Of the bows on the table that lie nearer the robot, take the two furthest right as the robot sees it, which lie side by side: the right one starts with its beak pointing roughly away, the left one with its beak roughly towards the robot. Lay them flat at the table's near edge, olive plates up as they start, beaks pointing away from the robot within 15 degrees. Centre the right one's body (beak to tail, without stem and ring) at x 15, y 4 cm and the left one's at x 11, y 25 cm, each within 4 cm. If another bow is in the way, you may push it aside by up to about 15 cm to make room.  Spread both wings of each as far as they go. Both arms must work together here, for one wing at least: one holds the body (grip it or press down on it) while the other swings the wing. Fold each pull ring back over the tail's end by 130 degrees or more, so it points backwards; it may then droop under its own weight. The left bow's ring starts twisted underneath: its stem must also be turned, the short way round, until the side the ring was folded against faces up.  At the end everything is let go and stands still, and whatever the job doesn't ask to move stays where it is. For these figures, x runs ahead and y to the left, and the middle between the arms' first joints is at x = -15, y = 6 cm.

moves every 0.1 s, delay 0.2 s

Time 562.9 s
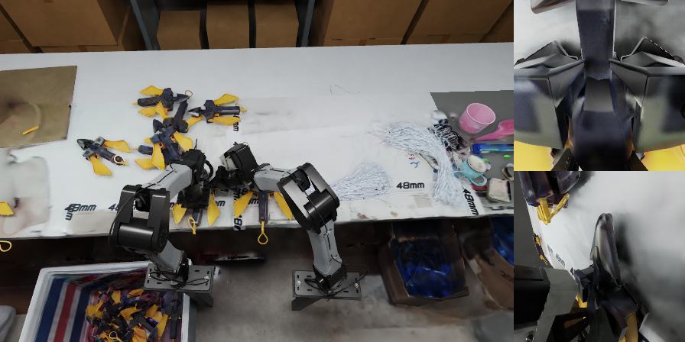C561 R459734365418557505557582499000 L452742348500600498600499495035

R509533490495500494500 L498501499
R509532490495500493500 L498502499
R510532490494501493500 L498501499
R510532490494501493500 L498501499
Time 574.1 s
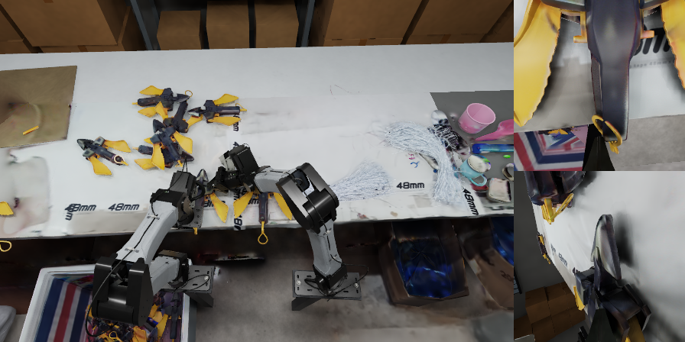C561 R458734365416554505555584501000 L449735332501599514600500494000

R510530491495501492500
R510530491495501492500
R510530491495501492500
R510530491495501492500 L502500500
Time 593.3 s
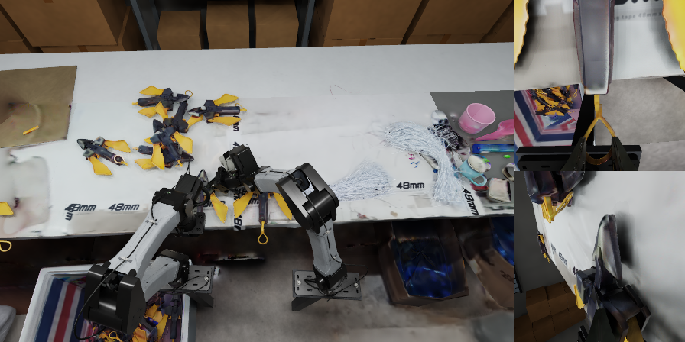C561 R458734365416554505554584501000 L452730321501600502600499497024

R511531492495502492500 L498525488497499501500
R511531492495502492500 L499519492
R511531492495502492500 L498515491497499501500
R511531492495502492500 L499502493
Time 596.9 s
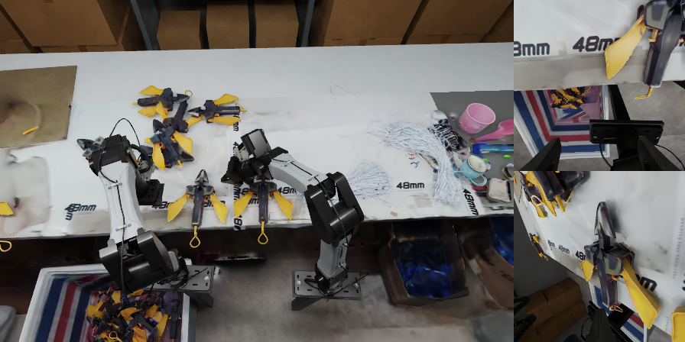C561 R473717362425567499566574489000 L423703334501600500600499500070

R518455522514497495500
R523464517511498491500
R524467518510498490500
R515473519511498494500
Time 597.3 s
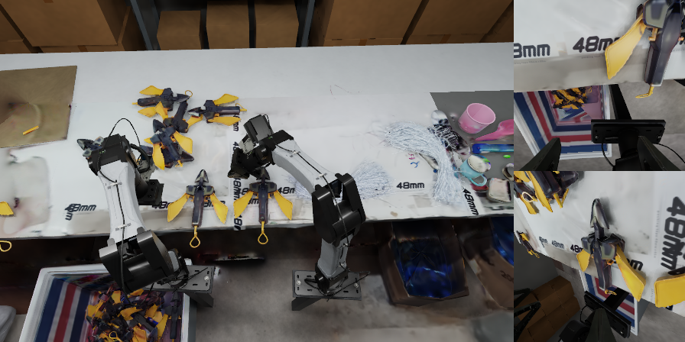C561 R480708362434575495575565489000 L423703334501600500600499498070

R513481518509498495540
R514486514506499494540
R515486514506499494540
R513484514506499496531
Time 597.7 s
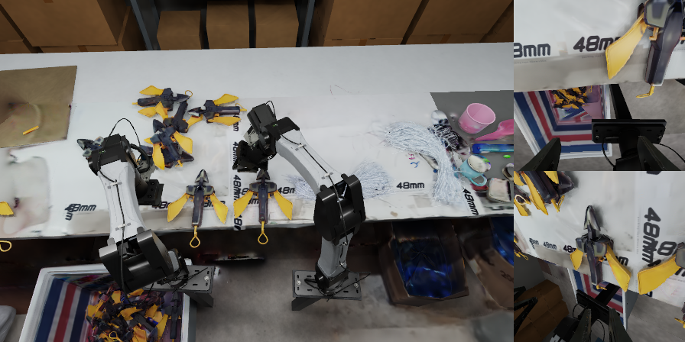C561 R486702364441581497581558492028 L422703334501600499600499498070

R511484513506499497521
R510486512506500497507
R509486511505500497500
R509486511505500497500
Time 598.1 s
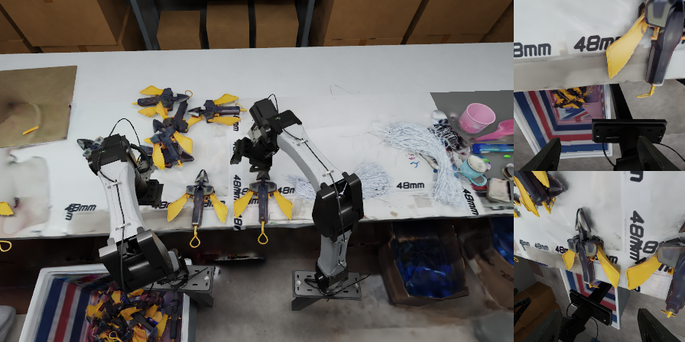C561 R489700366447585497585553493070 L422703334500600499600500498070

R508487511505500498500
R506489510505500499500
R504490509504500500500
R503491508504500500500
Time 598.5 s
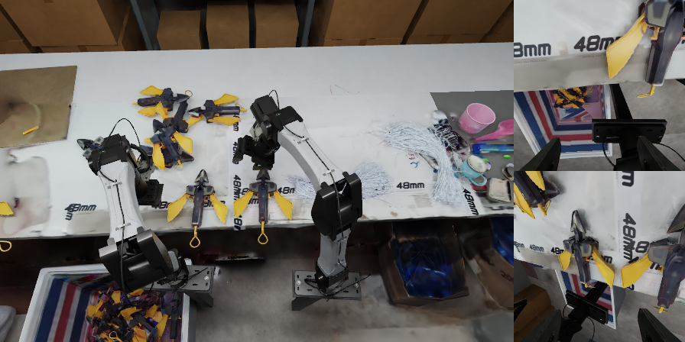C561 R491698366450587498587549494070 L422703334500600499600500498070

R503491508504500501500
R503490507504500501500
R502492506503500501500
R501494503
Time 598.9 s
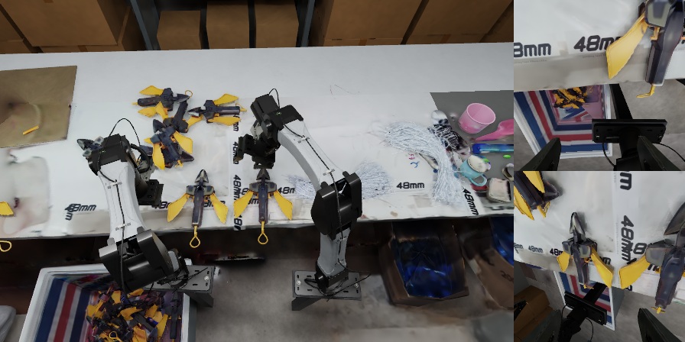C561 R492698367451587499587549494070 L422703334500600499600500498070

R500497501
hold
hold
hold
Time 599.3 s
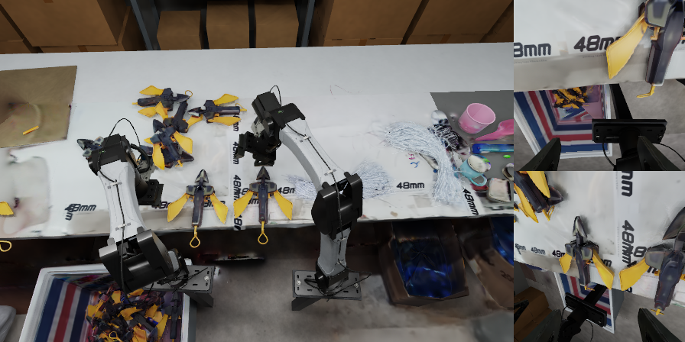C561 R492696368451587501587549496070 L422703334500600499600500498070

hold
hold
hold
hold
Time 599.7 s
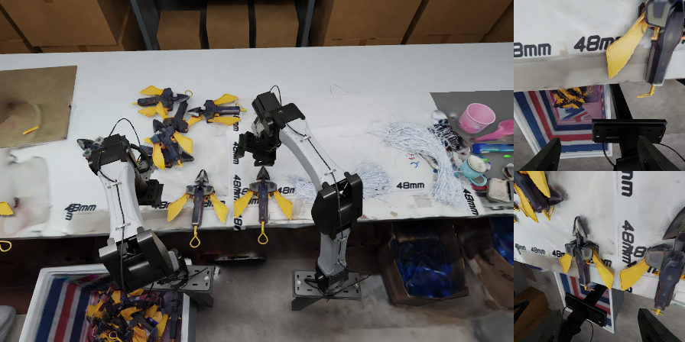C561 R492696368450587501587549496070 L422703334500600499600500498070

hold
hold
hold
hold
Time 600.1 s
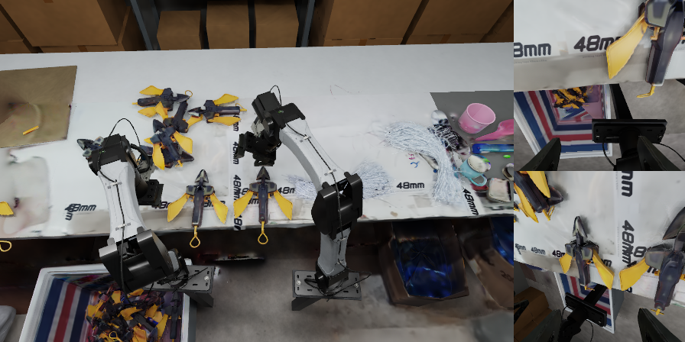C561 R492696368450587501587549496070 L422703334500600499600500498070

hold
hold
hold
hold
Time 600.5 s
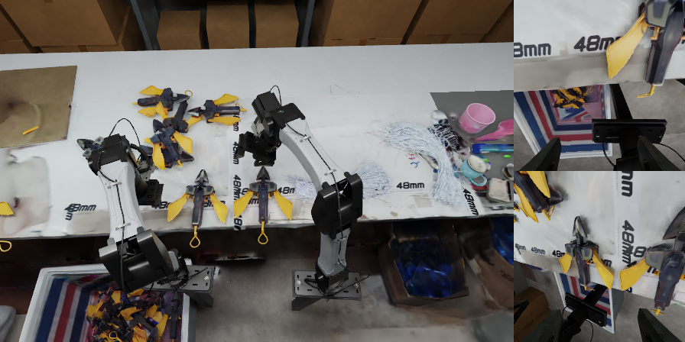C561 R492696368450587501587549496070 L422703334500600499600500498070

done
